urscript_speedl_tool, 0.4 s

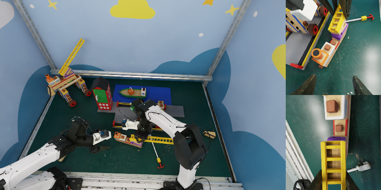R 11 799 336, -16 96 -21, 27 25 93, 31. L -159 792 314, 75 62 23, 21 11 -97, 61. Camera 901, 3 78 62, 100 -3 0

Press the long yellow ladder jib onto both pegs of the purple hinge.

speedl(in_tool([-0.003, -0.003, -0.004, 0.00, -0.02, 0.00]), a=5) # right
rq_move(255) # right
speedl(in_tool([0.000, 0.000, 0.000, 0.00, 0.00, 0.00]), a=5) # left
rq_move(84) # left
